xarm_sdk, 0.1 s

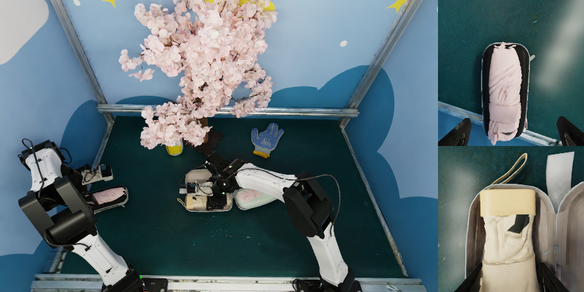R 300 83 23, -1 40 -91, 100 5 1, 60. L 285 482 107, 10 -26 -96, -93 -36 0, 91. Camera -113 63 885, 62 -2 -79, 0 -100 2
right.set_servo_cartesian([299.7, 83.4, 22.7, 179.6, -23.9, 93.2])
right.set_gripper_position(560)
left.set_servo_cartesian([285.0, 481.6, 107.3, 179.7, -15.9, -68.6])
left.set_gripper_position(850)

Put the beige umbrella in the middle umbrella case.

right.set_servo_cartesian([299.5, 83.2, 22.9, 179.6, -23.8, 93.1])
right.set_gripper_position(555)
left.set_servo_cartesian([285.3, 481.4, 107.6, 179.8, -15.9, -68.7])
